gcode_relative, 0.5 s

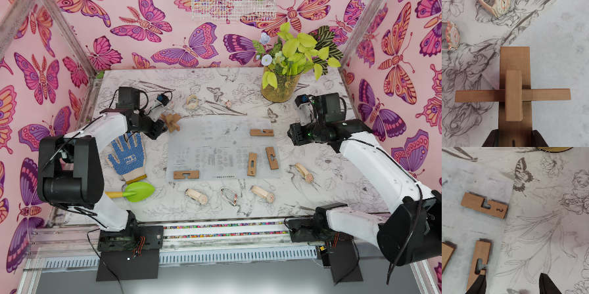R 295 -248 141, 54 14 -83, 25 -97 0, 45. L 377 219 77, 42 -39 -82, -66 -75 2, 27. Camera -130 30 825, 48 -3 -88, -4 -100 1

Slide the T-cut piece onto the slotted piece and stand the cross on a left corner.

T1 G91 G1 X0.0 Y0.0 Z0.0 A0.0 B0.0 C0.0 S45.9
T2 G91 G1 X-0.6 Y-0.2 Z-14.3 A0.0 B0.1 C0.0 S15.4
